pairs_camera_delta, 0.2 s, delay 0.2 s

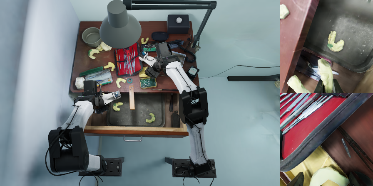R 56 -138 991, -41 2 91, 56 -78 27, 66. L -185 52 939, 20 4 98, 39 91 -12, 16. Camera 916, -1 -33 -94

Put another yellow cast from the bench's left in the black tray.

R: position x=+0 y=-2 z=-1 rotation rx=+0.4 ry=+0.1 rz=+0.1 grip=+1 | L: position x=+35 y=+27 z=+12 rotation rx=+4.0 ry=+7.3 rz=+15.1 grip=-16
